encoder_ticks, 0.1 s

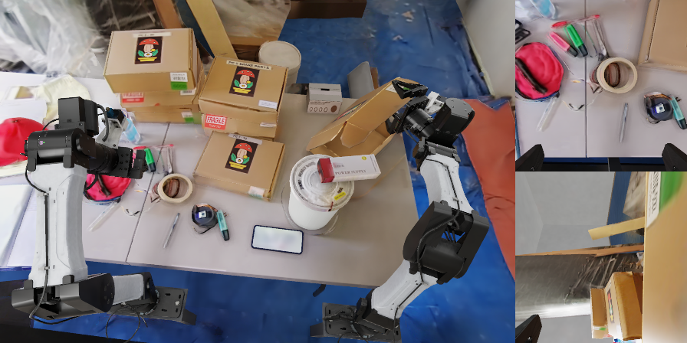R joints -16 108 87 10 -44 82, 556 -335 304, 87 48 -12, -10 -7 -99, 95. L joints 13 77 97 -85 5 12, 272 346 290, 42 1 -91, -1 -100 -2, 95. Camera -81 -5 916, 50 3 -86, 9 -100 2
1869,3276,3042,2164,1549,2976,95,2191,2928,3147,1083,2105,2187,95

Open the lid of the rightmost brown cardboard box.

1926,3307,3126,2162,1669,3030,95,2191,2928,3147,1083,2105,2187,95
